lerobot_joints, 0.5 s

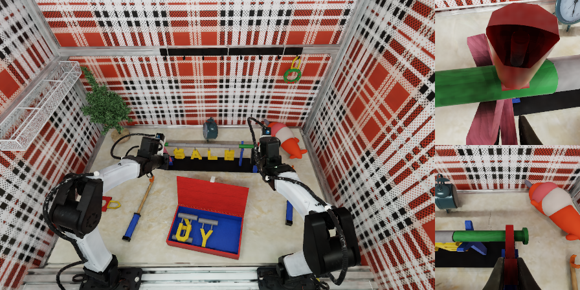R joints 12 85 55 -5 11 8, 434 -248 189, 85 -3 -53, -3 -100 0, 12. L joints -17 105 67 -10 -5 -5, 462 180 94, 66 -11 -74, -17 -98 0, 20. Camera -124 -61 882, 65 -1 -76, -1 -100 0
{"right_j1.pos": 11.6, "right_j2.pos": 84.5, "right_j3.pos": 55.4, "right_j4.pos": -4.5, "right_j5.pos": 11.3, "right_j6.pos": 7.8, "right_grip.pos": 14, "left_j1.pos": -16.8, "left_j2.pos": 105.0, "left_j3.pos": 66.7, "left_j4.pos": -10.1, "left_j5.pos": -4.5, "left_j6.pos": -4.7, "left_grip.pos": 23}

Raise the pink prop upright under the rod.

{"right_j1.pos": 11.6, "right_j2.pos": 84.5, "right_j3.pos": 55.4, "right_j4.pos": -4.5, "right_j5.pos": 11.3, "right_j6.pos": 7.8, "right_grip.pos": 5, "left_j1.pos": -17.8, "left_j2.pos": 105.0, "left_j3.pos": 68.3, "left_j4.pos": -11.0, "left_j5.pos": -3.2, "left_j6.pos": -3.5, "left_grip.pos": 22}
